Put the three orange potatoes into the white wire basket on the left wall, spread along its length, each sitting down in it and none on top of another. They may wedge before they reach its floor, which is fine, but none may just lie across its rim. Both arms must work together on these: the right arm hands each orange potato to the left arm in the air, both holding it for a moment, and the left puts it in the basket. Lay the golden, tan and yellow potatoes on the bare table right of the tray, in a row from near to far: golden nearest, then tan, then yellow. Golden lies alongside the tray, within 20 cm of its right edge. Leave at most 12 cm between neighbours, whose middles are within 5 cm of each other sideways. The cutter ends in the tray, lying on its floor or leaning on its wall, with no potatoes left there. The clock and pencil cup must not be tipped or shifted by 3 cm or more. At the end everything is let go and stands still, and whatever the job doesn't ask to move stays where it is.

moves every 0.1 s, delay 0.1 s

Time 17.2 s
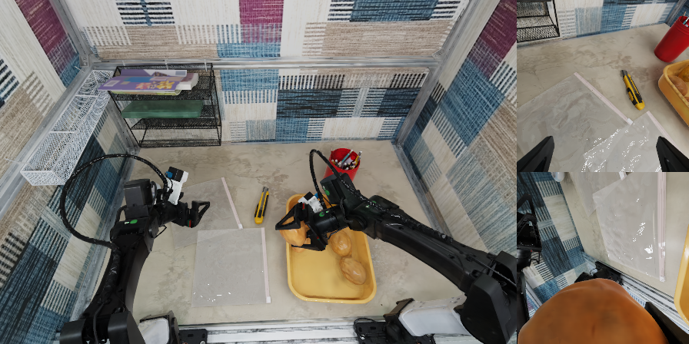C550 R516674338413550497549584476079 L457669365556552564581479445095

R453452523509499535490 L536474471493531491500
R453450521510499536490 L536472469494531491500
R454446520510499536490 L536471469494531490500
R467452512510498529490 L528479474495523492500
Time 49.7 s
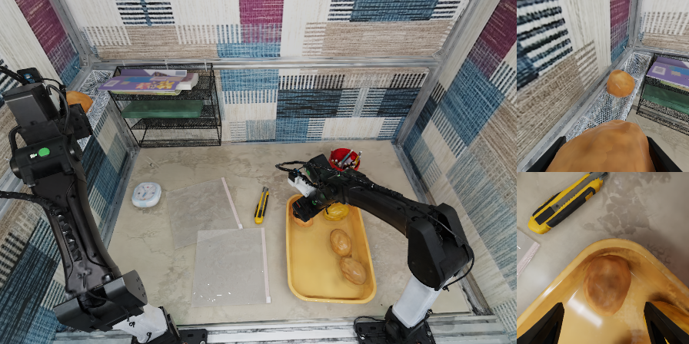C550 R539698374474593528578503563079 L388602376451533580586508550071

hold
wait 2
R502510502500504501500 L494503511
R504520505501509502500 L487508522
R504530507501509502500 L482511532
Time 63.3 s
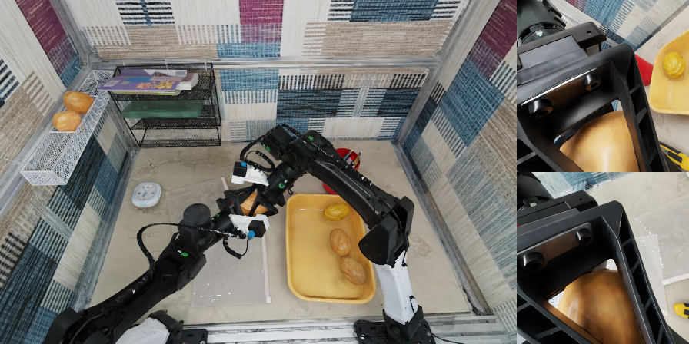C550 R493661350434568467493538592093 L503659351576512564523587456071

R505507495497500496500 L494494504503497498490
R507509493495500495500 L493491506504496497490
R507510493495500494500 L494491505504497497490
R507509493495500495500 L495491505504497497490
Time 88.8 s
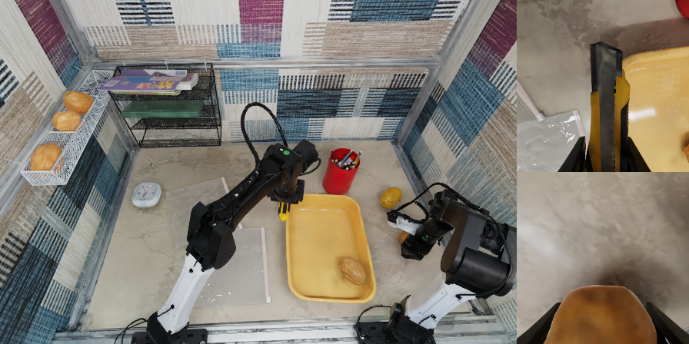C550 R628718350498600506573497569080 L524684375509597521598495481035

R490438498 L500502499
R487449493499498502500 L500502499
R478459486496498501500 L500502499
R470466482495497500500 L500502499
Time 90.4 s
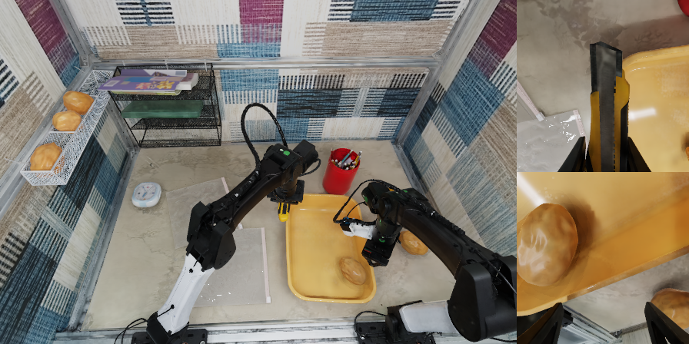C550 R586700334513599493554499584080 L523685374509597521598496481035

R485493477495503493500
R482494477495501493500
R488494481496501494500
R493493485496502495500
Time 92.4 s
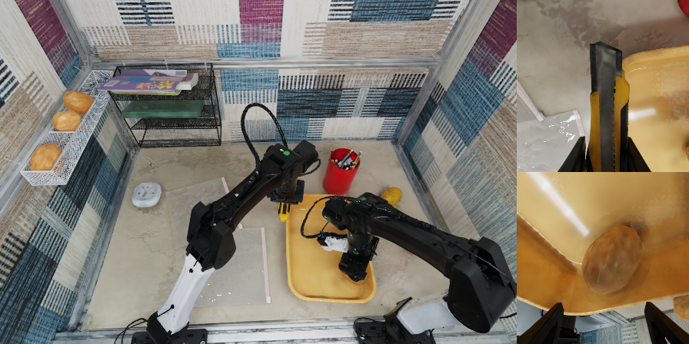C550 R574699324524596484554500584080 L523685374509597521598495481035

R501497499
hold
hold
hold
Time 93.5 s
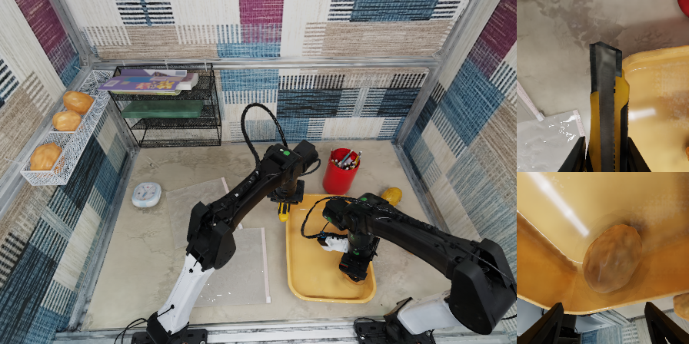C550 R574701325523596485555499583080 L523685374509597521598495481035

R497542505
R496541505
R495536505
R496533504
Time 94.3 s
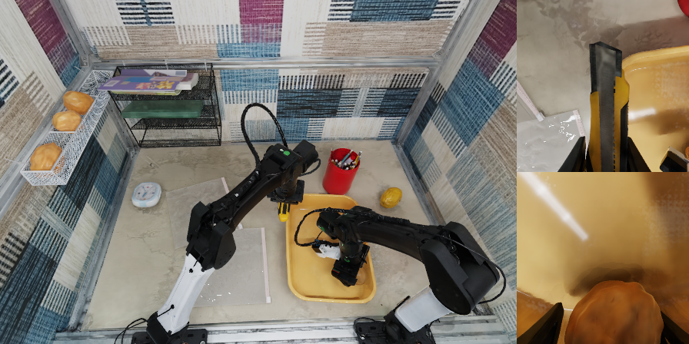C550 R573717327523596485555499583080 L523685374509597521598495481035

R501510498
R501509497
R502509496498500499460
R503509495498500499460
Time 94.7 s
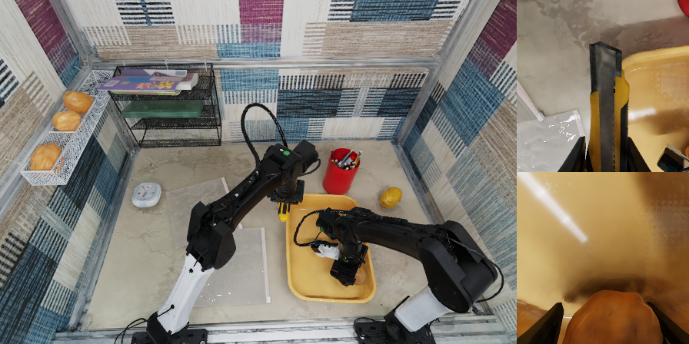C550 R573718328523596486555499583065 L523685374509597521598495481035

R503507495498500499467
R503506495498500499469
R503506495498500498469
R503506496498500498469
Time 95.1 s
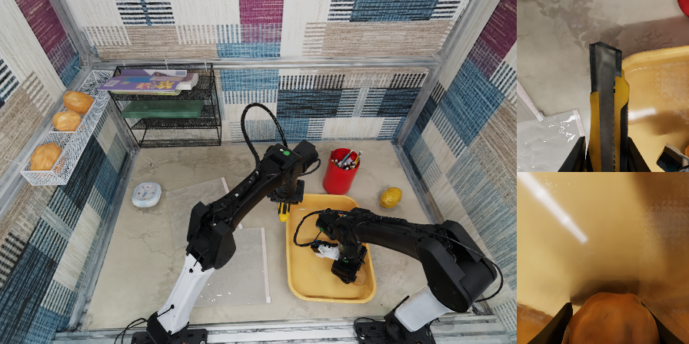C550 R573719328522597487555499583062 L523685374509597521598495481035

R503506495
R503506495
R503491495
R503476495
R503463495
R503451498
R503445500
R506453497499501500490
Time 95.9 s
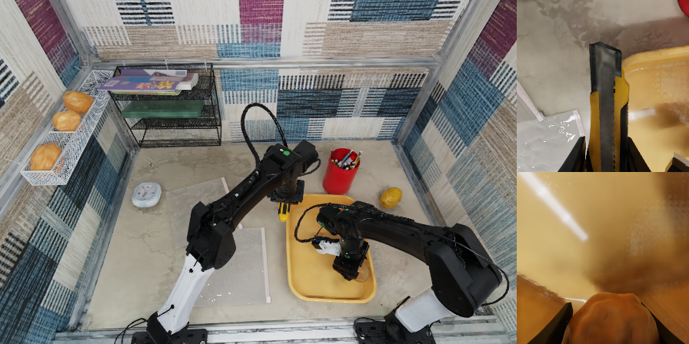C550 R572708329522597487555499583062 L523685374509597521598495481035

R513459501
R518464506498502500490
R524470518 L511501490500499499490
R526476526501501502490 L521502480
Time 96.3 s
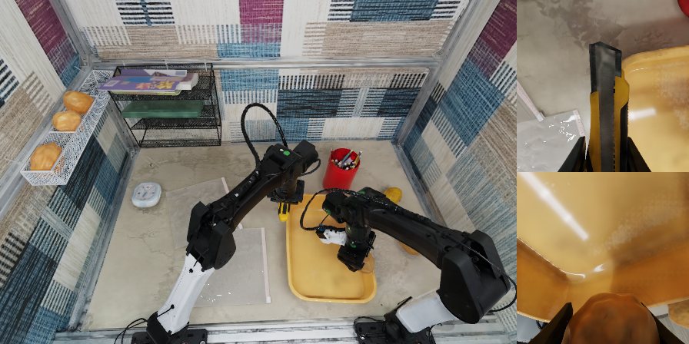C550 R575698332521597486559499581062 L524685374509597521598495481035

R528483530501500502490 L530502472500498498490
R529487532501500501490 L536500467501498497490
R529490533501499501490 L535500468501497497490
R529490534502499501490 L531501471501496497490
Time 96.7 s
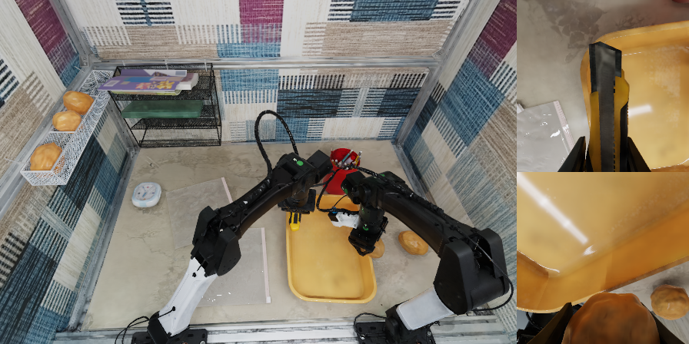C550 R583695342517598486563500578062 L534686364511598519598493480035

R530492534504499502490 L529502474502495497490
R531494534505499502490 L529503475502494498490
R532496534505500503490 L527510478502495499490
R532498534505500503490 L524515481501495500490
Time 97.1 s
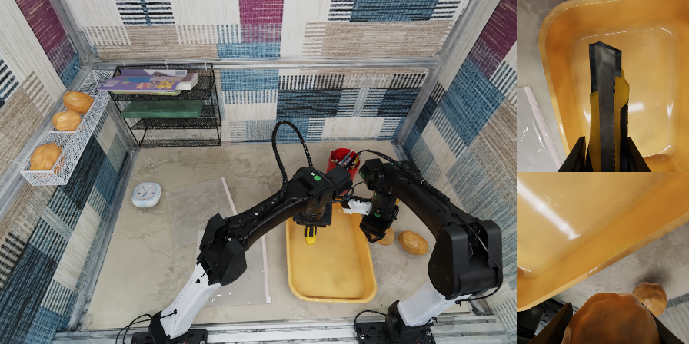C550 R593695351514598487566500575062 L544685354514597520598490481035

R533500534506500504490 L519527489500495502490
R534501533507501504490 L515537494500496504490
R534502532507501505490 L509549499499496506490
R534503532508501506490 L505555501498497507490
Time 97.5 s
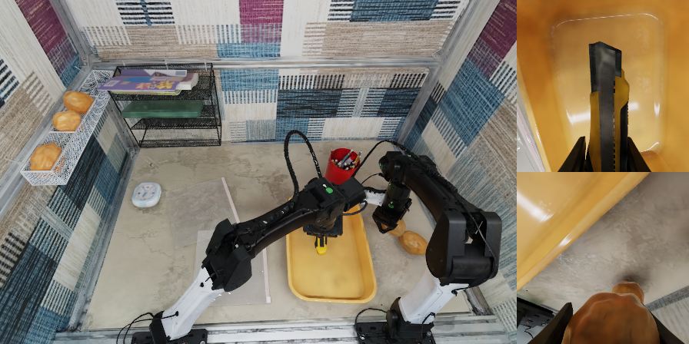C550 R605697359511599489570500572062 L549691349514597519598489484035

R534504532508501506490 L503558502498498508490
R534505532508502506490 L503558504498499507490
R533505532508502505490 L502553503499499506490
R532506532508502505490 L501547503500499505490
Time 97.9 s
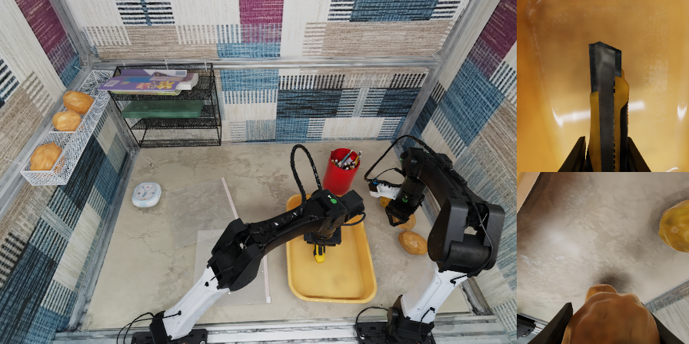C550 R616700366506600493574501568062 L549705349508598516599494485035

R526512527507501505490 L501539503500499504490
R521518524507500504490 L502534503
R513527517506499503490 L501527503501499503490
R507533514505499502490 L498522502501499503490
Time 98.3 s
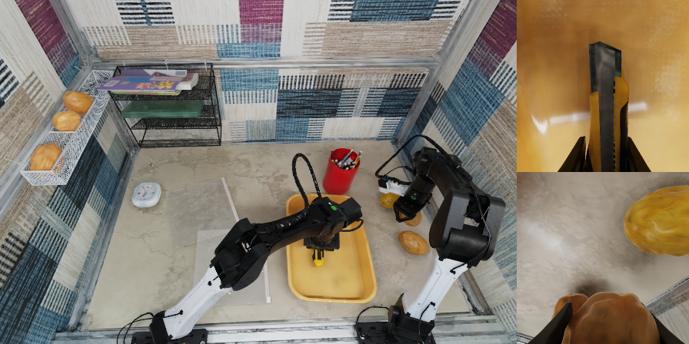C550 R624706372502600497575500566062 L550712350508598516599494485035

R503534509504499502490 L497518501500499504522
R502532508503499501490 L497516501500499504522
R503524509504499501490 L497514501500499504521
R504520510504499501490 L497514501500500504500
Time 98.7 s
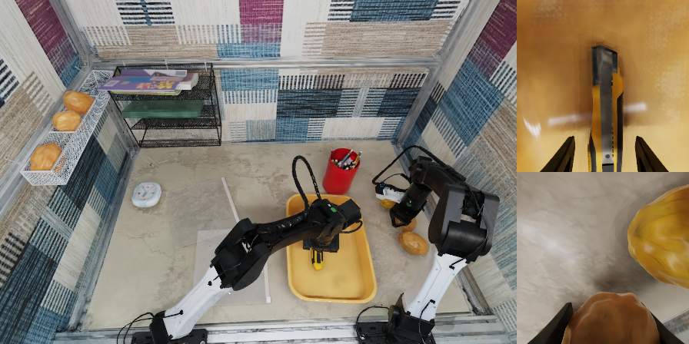C550 R624717372501600496575501566062 L550713350508598516599494485056

R503512509504499501490 L497498500500500503500
R503507507503499501490 L497480500
R502502505 L499467500
R502502504502500501519 L497457497502500499516
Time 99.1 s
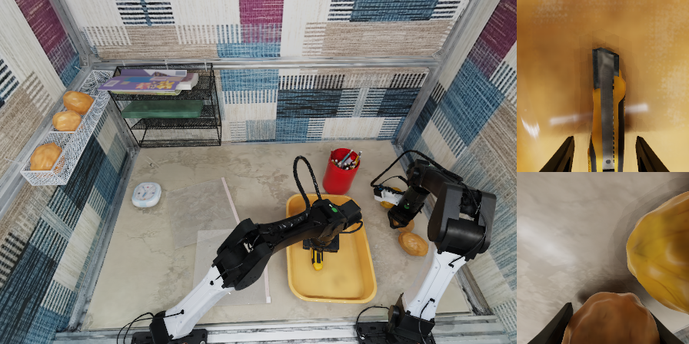C550 R624719373502600498575500566062 L551710351508598518599494486056

R502502504502500501519 L493457493501500500516
R502502503502500501517 L490456490501500500508
R501502501 L494443490502500497523
L496436491504500494523
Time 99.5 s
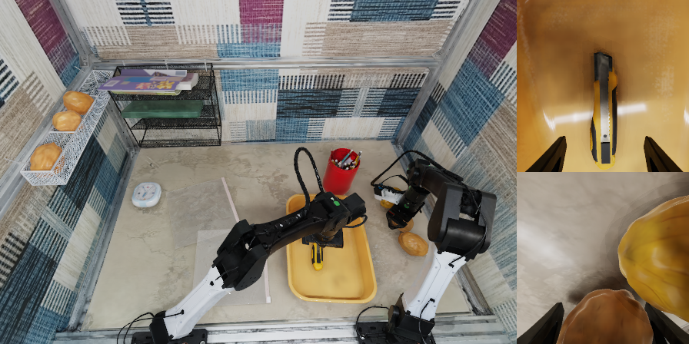C550 R624719374502600500575499566080 L551703350508598518599495486082

L495432490505500493512
R499486499 L494447491504500495500
R500470499 L493463493502500497500
R500462498 L493479495
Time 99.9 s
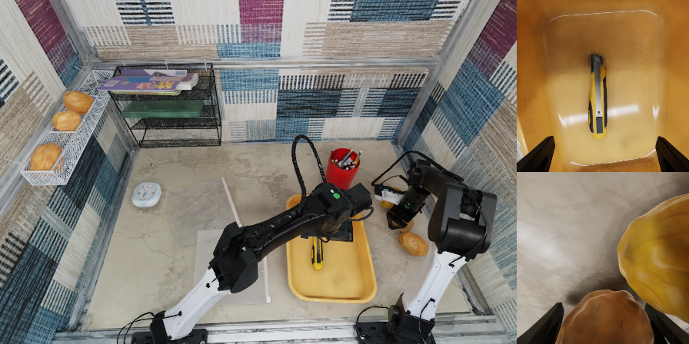C550 R624719374500600499575501566080 L551689349514597522598489485094

R501450499501500500506 L493486496
R500444496501500499506 L495486497
R499441493 L496486497
R498452493 L497486498
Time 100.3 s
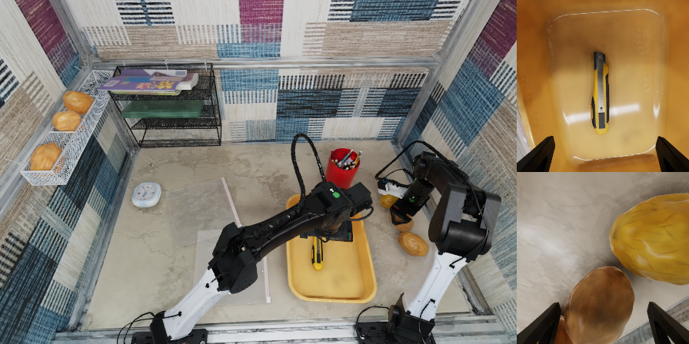C550 R625708375500600499575501566086 L550689348512597521599491486094

R498458491501500499509 L498487499
R498464489500500500509 L499490499
R499464491500500500505 L501495500
R499463494
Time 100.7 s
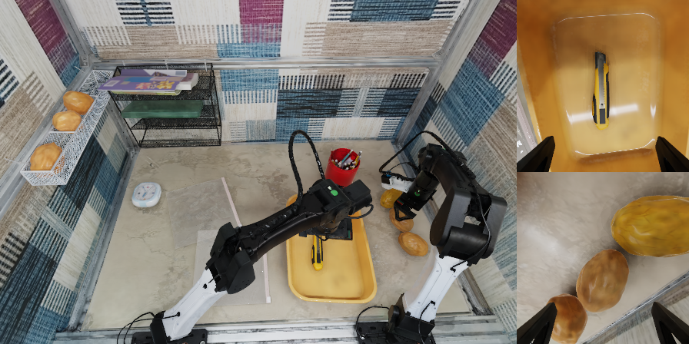C550 R624701373500600497575502566094 L549685347514597522598489486094

R499465495 L501503500
R498469494 L501504500
R498471494 L500505500
R499472494503500498500 L500505500
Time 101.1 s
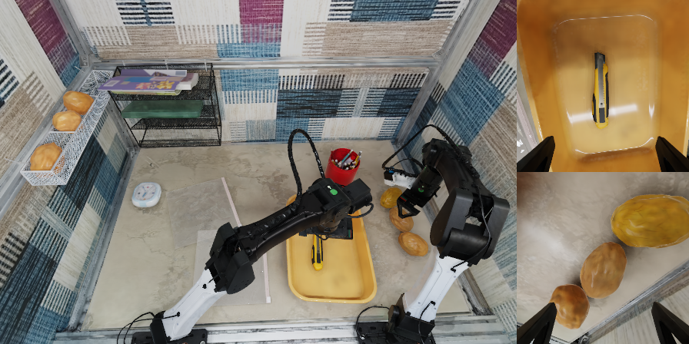C550 R624697373499600496575503567094 L549684348514596522598489486094

R499471495503500498500 L500505500
R500471496504500498500 L500504500
R500473497504500498500 L500504500
R500477497504500498500 L500504500
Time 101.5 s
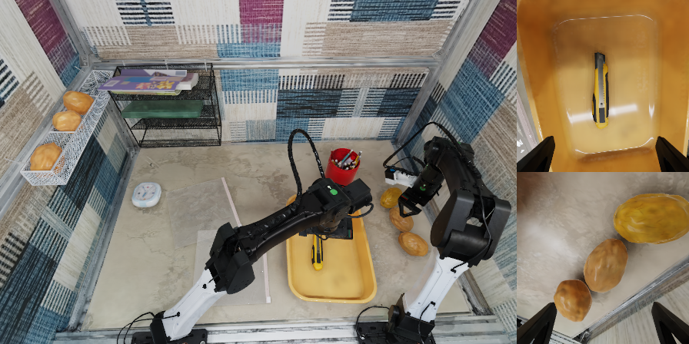C550 R624694372499600497575503567094 L549684348514596522598489486094

R500479497503500498500 L500504500
R500480498503500498500 L500504500
R500480498503500498500 L501504500
R500481498503500498500 L501503500
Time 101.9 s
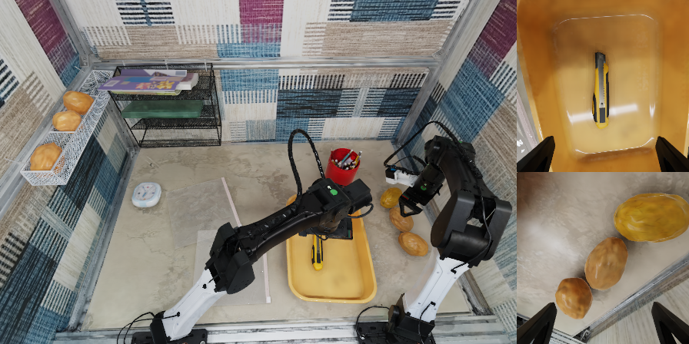C550 R624693372499600497575503567094 L549685347514597522598489486094

R500484498503500498500 L501503500
R500489498 L501503500
R501495499 L501503500
L501503500
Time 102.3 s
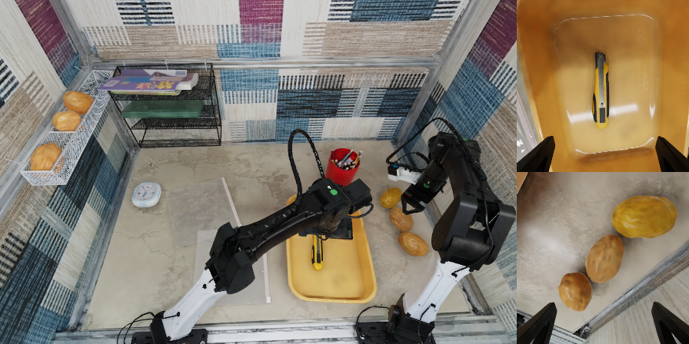C550 R624688371501600500575499567094 L549685348514597522598489486094

R501503501 L501503500
R501503501 L500503500
R501503500 L500503500
R501503500 L500502500
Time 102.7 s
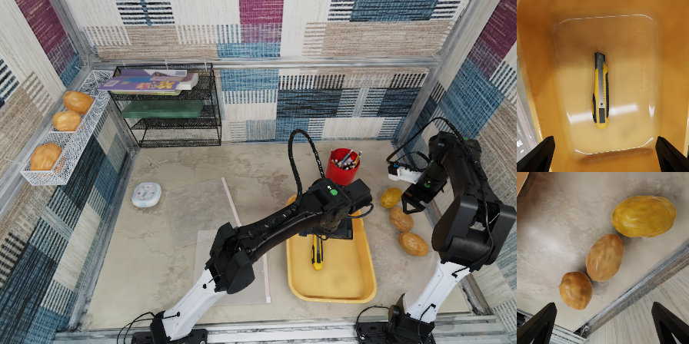C550 R624688371501600500575499567094 L549685348514597522598489486094

R501503501
R500503501
R500503501
R500503501
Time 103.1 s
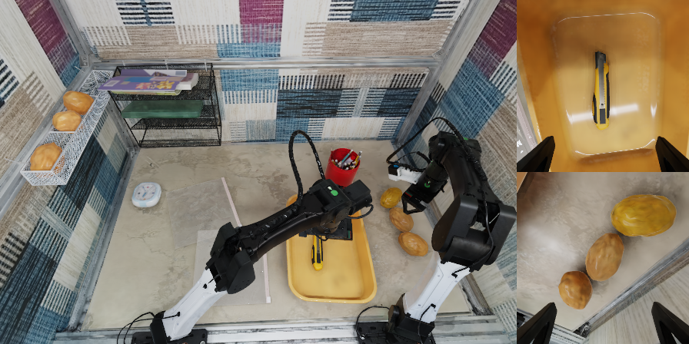C550 R624688371501600500575499567094 L549686348513597522598490486094

R500503501
R500503501
R500503501
R500503501
R500502501
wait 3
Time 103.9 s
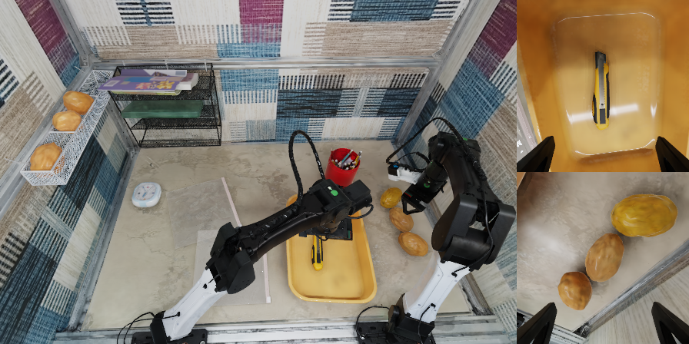C550 R624688372501600500575499567094 L549686348513597522598490486094

hold
hold
hold
hold
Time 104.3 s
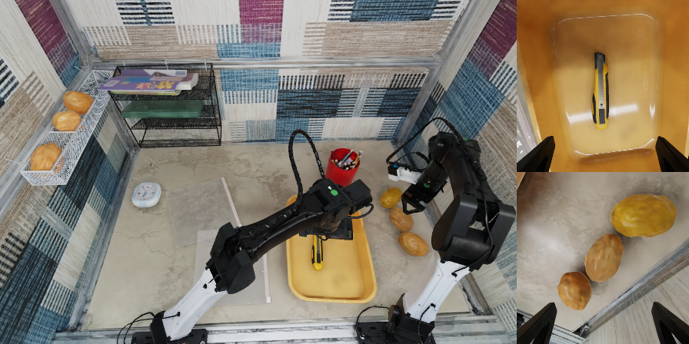C550 R624688372501600500575499567094 L550685348514597522598489486094

done
